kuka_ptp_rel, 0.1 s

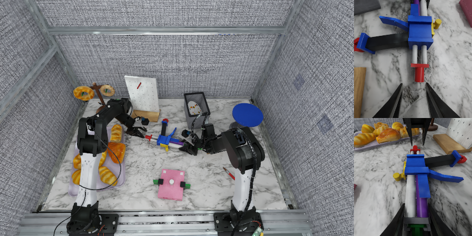R joints 15 116 49 19 -48 -39, 369 -77 21, 25 83 -50, 96 -28 0, 41. L joints -7 143 119 -71 39 99, 441 138 33, -16 -62 -77, -97 25 0, 42. Camera -128 -44 878, 63 -1 -78, -1 -100 0

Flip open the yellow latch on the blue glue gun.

R: PTP_REL {A1 0.06, A2 -0.03, A3 -0.09, A4 -0.26, A5 -0.07, A6 0.22}
R: GRIP(0.0)
L: PTP_REL {A1 -0.81, A2 -4.03, A3 -5.40, A4 4.77, A5 -0.67, A6 -6.12}
